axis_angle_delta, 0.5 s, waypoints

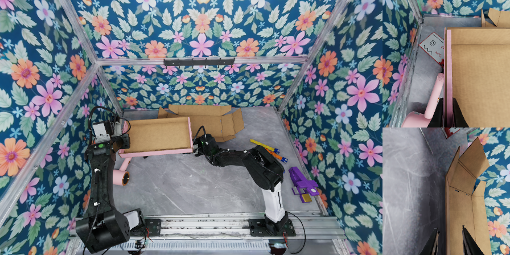R 423 65 71, 64 62 -46, 60 -2 80, 31. L 340 387 242, 69 7 -72, 9 -100 -1, 10. Camera -107 50 910, 61 1 -79, 0 -100 -2

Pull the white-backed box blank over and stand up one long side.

right position: 2.0 0.1 -1.6; rotation: 0.80 -0.58 0.18 0.4; gripper: 3.2
left rotation: -0.62 -0.14 0.77 0.2; gripper: 0.0
